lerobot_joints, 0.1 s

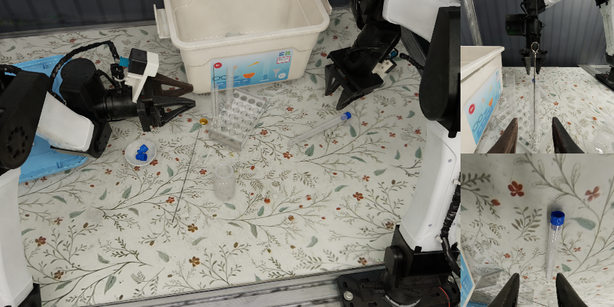R joints -4 115 91 -65 -13 64, 381 -292 72, 0 24 -97, -93 -36 -9, 34. L joints -18 125 56 73 72 -4, 371 16 136, 1 -100 1, -100 -1 0, 33. Camera -141 8 711, 54 -8 -84, -14 -99 0
{"right_j1.pos": -4.4, "right_j2.pos": 115.2, "right_j3.pos": 90.6, "right_j4.pos": -65.4, "right_j5.pos": -13.1, "right_j6.pos": 64.0, "right_grip.pos": 38, "left_j1.pos": -17.7, "left_j2.pos": 124.7, "left_j3.pos": 55.8, "left_j4.pos": 72.9, "left_j5.pos": 71.6, "left_j6.pos": -3.7, "left_grip.pos": 37}

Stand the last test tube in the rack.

{"right_j1.pos": -4.3, "right_j2.pos": 116.7, "right_j3.pos": 90.6, "right_j4.pos": -69.1, "right_j5.pos": -12.9, "right_j6.pos": 64.2, "right_grip.pos": 38, "left_j1.pos": -17.7, "left_j2.pos": 124.7, "left_j3.pos": 55.8, "left_j4.pos": 72.9, "left_j5.pos": 71.6, "left_j6.pos": -3.7, "left_grip.pos": 37}
